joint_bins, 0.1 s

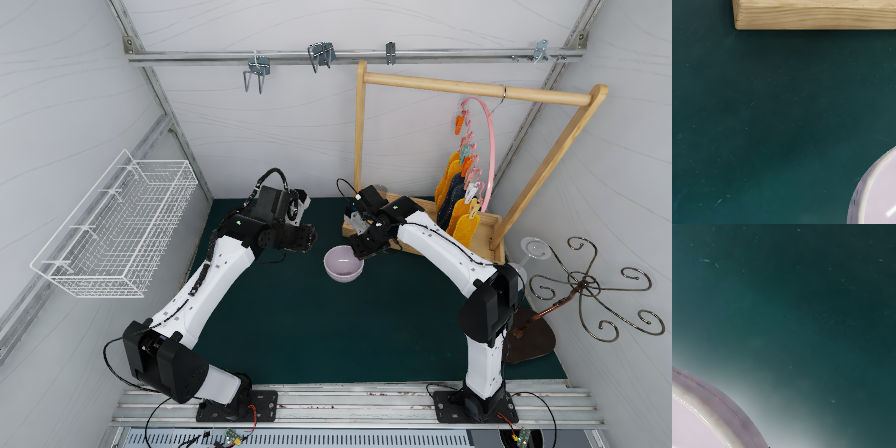R joints 37 113 112 -68 -8 9, 347 -14 192, 21 32 -92, 50 -85 -18, 8. L joints -22 84 86 -50 10 -7, 354 129 262, 54 -41 -74, -40 -90 21, 51. Camera -130 40 866, 66 1 -75, 0 -100 -1

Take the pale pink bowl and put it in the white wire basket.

128 131 133 126 128 129 3 126 130 131 125 127 127 139
